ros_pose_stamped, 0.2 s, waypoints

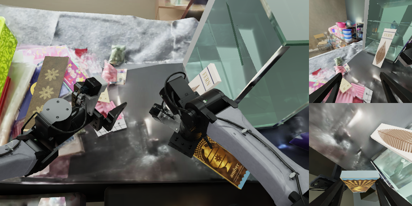R 240 -218 128, 16 -20 -97, 80 -54 24, 68. L 345 -5 166, 68 -72 -17, -72 -69 3, 89. Camera -11 3 830, 44 -17 -88, -6 -99 15
right_pose: {position: {x: 0.2405, y: -0.2179, z: 0.1281}, orientation: {x: 0.878, y: 0.462, z: 0.023, w: 0.127}}
right_gripper: {position: 0.0675}
left_pose: {position: {x: 0.3452, y: -0.0050, z: 0.1663}, orientation: {x: 0.707, y: -0.292, z: 0.587, w: 0.265}}
left_gripper: {position: 0.0893}

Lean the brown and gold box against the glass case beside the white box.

right_pose: {position: {x: 0.2608, y: -0.2068, z: 0.1699}, orientation: {x: 0.929, y: 0.321, z: 0.121, w: 0.141}}
right_gripper: {position: 0.0475}
left_pose: {position: {x: 0.3315, y: -0.0059, z: 0.1527}, orientation: {x: 0.725, y: -0.282, z: 0.573, w: 0.259}}
left_gripper: {position: 0.0898}
